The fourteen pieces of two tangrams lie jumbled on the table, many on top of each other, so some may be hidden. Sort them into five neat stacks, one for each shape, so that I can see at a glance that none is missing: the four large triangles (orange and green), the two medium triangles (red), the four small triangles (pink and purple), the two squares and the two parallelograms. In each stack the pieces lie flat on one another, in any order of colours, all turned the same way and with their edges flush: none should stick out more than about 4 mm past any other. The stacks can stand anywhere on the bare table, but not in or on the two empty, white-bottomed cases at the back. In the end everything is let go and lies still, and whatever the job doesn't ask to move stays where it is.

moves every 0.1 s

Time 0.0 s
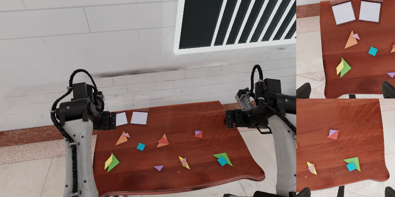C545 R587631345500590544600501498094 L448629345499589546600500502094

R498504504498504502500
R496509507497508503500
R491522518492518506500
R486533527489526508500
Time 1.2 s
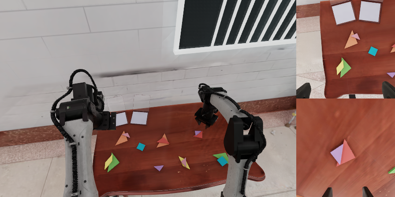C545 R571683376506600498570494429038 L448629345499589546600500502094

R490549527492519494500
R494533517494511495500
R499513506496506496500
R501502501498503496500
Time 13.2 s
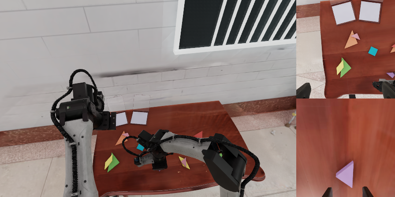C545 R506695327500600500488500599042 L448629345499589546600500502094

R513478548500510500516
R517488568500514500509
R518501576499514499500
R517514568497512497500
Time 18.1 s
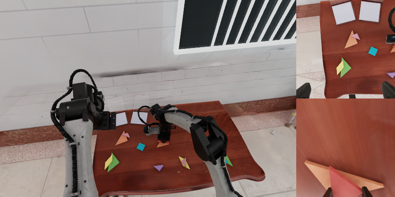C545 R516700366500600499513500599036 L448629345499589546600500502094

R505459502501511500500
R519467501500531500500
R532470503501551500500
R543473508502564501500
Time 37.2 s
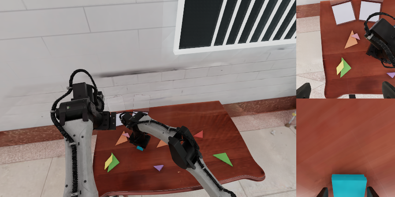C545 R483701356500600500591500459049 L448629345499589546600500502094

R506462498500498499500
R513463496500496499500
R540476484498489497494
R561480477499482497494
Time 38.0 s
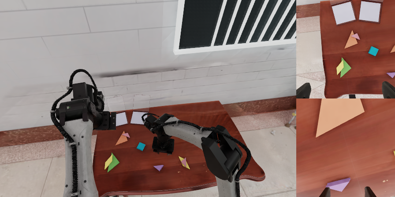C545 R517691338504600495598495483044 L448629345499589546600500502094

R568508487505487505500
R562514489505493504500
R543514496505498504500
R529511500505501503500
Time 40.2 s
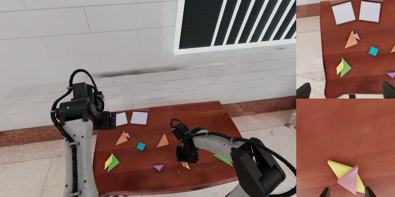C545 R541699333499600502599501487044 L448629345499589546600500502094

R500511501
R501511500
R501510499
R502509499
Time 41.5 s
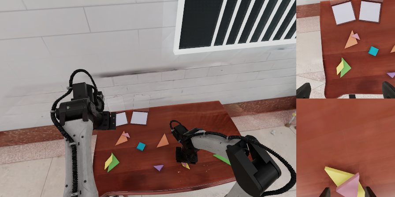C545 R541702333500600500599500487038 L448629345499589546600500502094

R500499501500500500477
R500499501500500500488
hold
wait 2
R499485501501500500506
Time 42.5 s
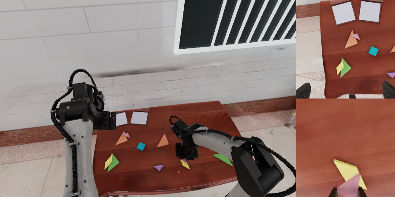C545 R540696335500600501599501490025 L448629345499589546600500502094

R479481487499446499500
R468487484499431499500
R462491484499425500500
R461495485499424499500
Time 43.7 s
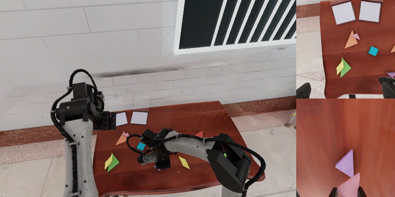C545 R511695327502600499494501600025 L448629345499589546600500502094

R490498497500494502500
R491498497500496502500
R491498497500497502500
R491498497500497502500
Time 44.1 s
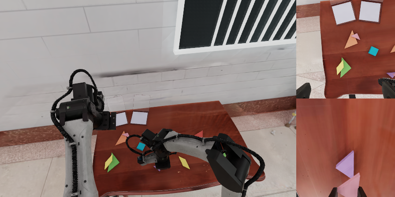C545 R510695327502600499492501600025 L448629345499589546600500502094

R491498497500498502500
R492498498
R495499498
R498500499
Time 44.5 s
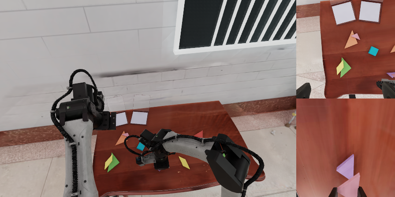C545 R509695326501600500490500599025 L448629345499589546600500502094

hold
hold
R499504498
R498508497
R498513496
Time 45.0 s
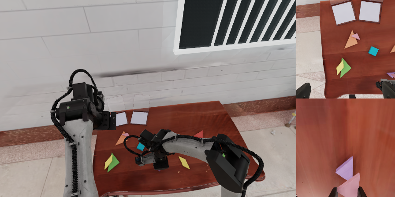C545 R508695327500600501489499599025 L448629345499589546600500502094

R500516496
R503516495
R506516495
R506513495
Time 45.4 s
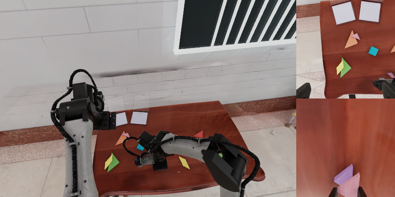C545 R507698327499600501489499599025 L448629345499589546600500502094

R506512495
R506509495
R506508495
R507507495
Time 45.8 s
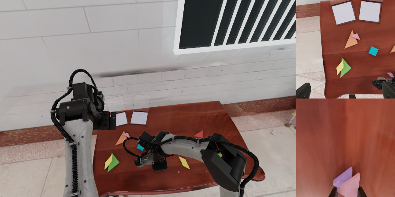C545 R506699327499600502489498599025 L448629345499589546600500502094

R507507494
R507507494
R506506495
R503503497
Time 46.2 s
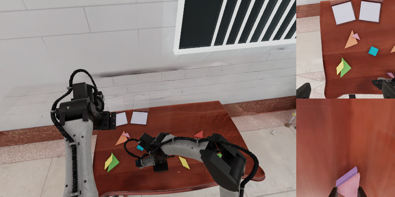C545 R508700326500600500489500599025 L448629345499589546600500502094

R501501498
hold
hold
hold
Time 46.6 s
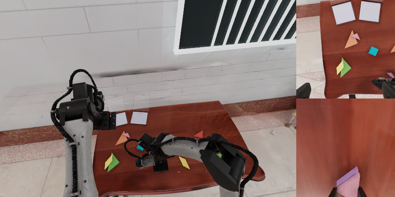C545 R508701326501600500490500599025 L448629345499589546600500502094

hold
hold
R500500499500499501514
R500500500500499501514
R500500500500499500509
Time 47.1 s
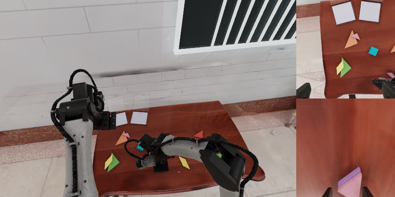C545 R508701325501600500490501599038 L448629345499589546600500502094

R498498501
R498498501
R498498501
R498483502
R499467502
R504461503
R511460502
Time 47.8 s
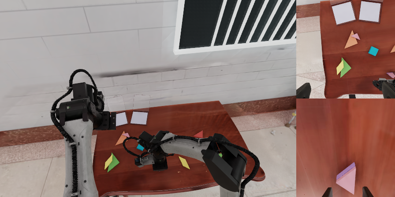C545 R507696326500600500489500599038 L448629345499589546600500502094

R538468505500501500532
R560476509500502500532
R583484515500508499517
R594491515499512498500
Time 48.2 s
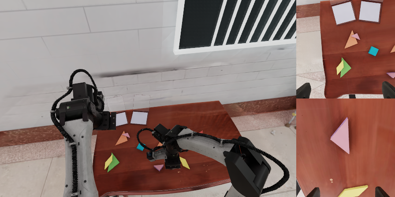C545 R525690329499600501497499600070 L448629345499589546600500502094

R594494514499515498500
R593496514499517499500
R592496513499519499500
R591496512499520499500
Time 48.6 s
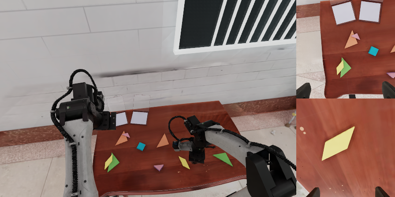C545 R555689336499600501523499597070 L448629345499589546600500502094

R589500510499520499500
R589504508499520499500
R581513506498519499500
R573522508499518499500
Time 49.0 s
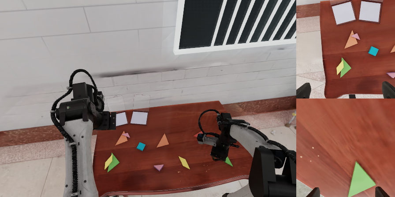C545 R584692338500600500550501587070 L448629345499589546600500502094

R552523509499512500500
R537518511501509499500
R520507510503503499500
R511501509503501499500
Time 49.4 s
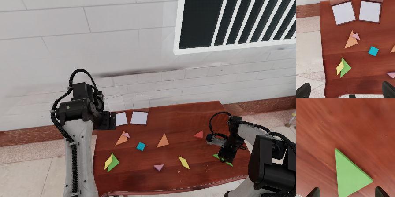C545 R594698339499600498558503581070 L448629345499589546600500502094

R508497507503500499500
R507497505
R507497504
R507497504
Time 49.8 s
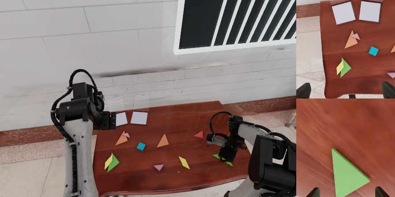C545 R595698339499600499558502581070 L448629345499589546600500502094

R505497504
R503498503
hold
hold
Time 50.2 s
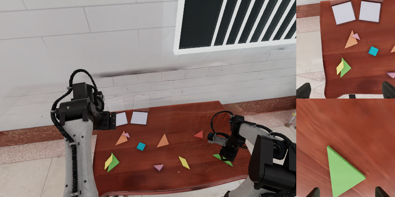C545 R596697340500600500558500581070 L448629345499589546600500502094

hold
R502505499
R503509499
R503512499
R502515497
R500515495
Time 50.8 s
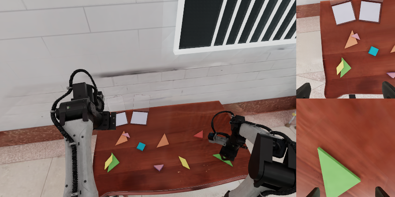C545 R597699342500600501558499581070 L448629345499589546600500502094

R499515493
R498513492
R498512492
R498510491
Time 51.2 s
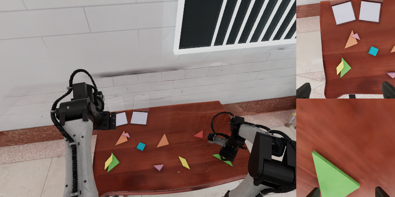C545 R598701342500600502558498581070 L448629345499589546600500502094

R497509490
R497507490
R497507490
R497507490497500500500
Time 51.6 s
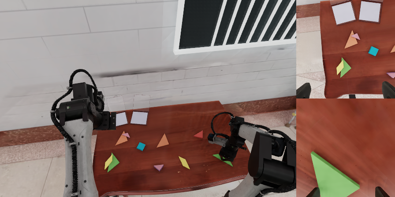C545 R598702342500600502558498581070 L448629345499589546600500502094

R497507490497500500500
R498505492
R499502496
hold
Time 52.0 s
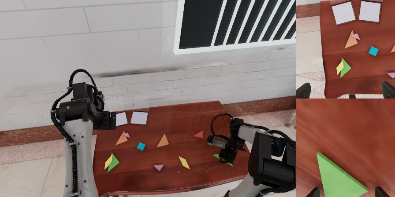C545 R597703340500600500558500581070 L448629345499589546600500502094

hold
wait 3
R500500499500501500478
R500500499500501500478
R500500499500501500488
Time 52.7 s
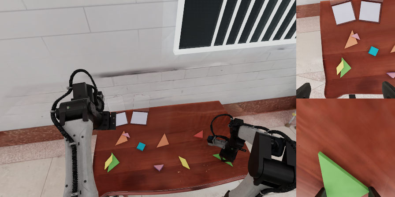C545 R597703340500600500558500581052 L448629345499589546600500502094

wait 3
R500481500500500500506
R500462500
R496454501500504500500
R493450505501508499500
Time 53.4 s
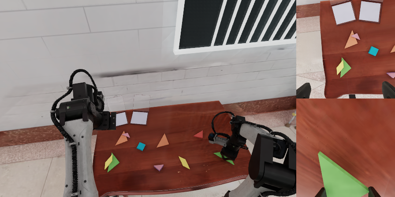C545 R597697341500600500560500580052 L448629345499589546600500502094

R474463506500521500500
R456476507499533501500
R440484510499539501500
R435485515500543500500
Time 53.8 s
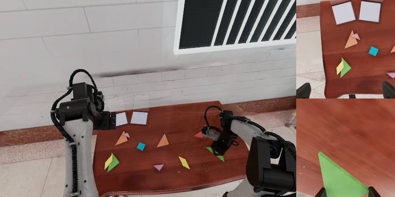C545 R586692343500600499574501567052 L448629345499589546600500502094

R434486519502545500500
R434490521501547500500
R434494519500549501500
R434495519499550501500
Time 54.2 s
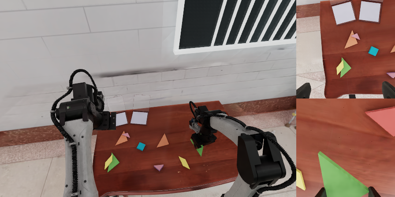C545 R561690350501600500595499530052 L448629345499589546600500502094

R433493519500552501500
R432493520500554501500
R432496519500556501500
R432500517499557501500
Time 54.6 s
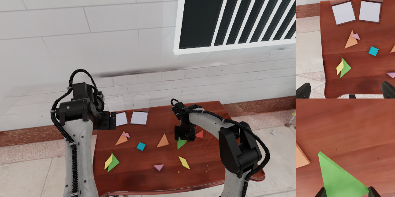C545 R539690358500600502599500484052 L448629345499589546600500502094

R438508514498547501500
R444513512498536501500
R460513508498522500500
R471509505498512500500
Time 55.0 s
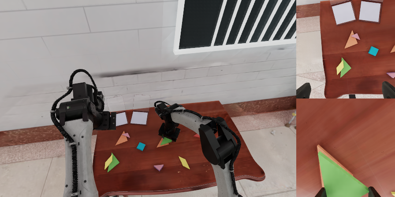C545 R523695362500600501589500455052 L448629345499589546600500502094

R485502503499506500500
R492497501499504501500
R495496500
R496496500
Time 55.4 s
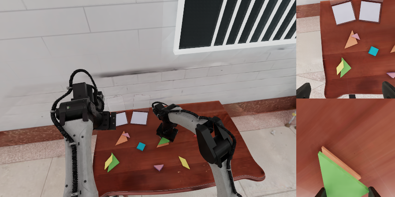C545 R520697363501600501587500450052 L448629345499589546600500502094

R496496500
R496496500
R496497500
R497498499
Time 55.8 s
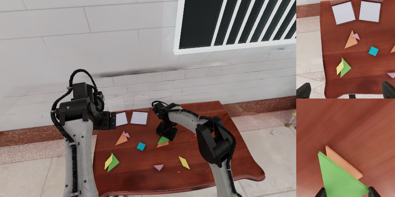C545 R519696364500600501586501449052 L448629345499589546600500502094

R498501498
R499501497
hold
hold
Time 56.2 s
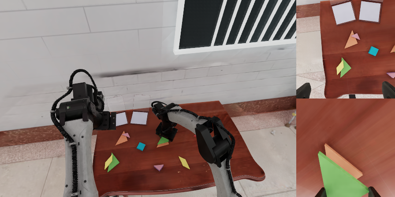C545 R519696363500600500586500450052 L448629345499589546600500502094

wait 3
R499504500
R498508499
R497512498
R497516498
R499518499
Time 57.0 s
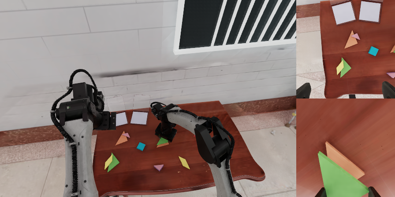C545 R518697362500600500587500450052 L448629345499589546600500502094

R500519500
R500516501
R500513501
R500511501
